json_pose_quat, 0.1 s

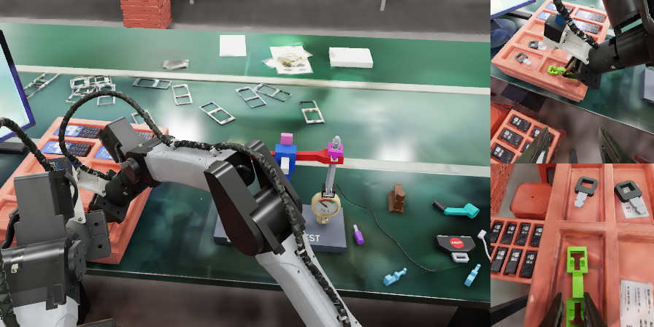R 297 324 92, -6 71 -71, 100 7 -2, 21. L 156 257 218, 74 27 -61, 35 -94 0, 50. Camera -262 -45 730, 76 8 -64, 10 -99 0
{"right": {"position": [0.297, 0.324, 0.092], "rotation": [0.286, -0.631, -0.674, -0.255], "gripper": 0.021}, "left": {"position": [0.156, 0.257, 0.218], "rotation": [0.078, -0.884, -0.157, -0.432], "gripper": 0.050}}

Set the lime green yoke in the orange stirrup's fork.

{"right": {"position": [0.301, 0.332, 0.089], "rotation": [0.279, -0.634, -0.670, -0.267]}}
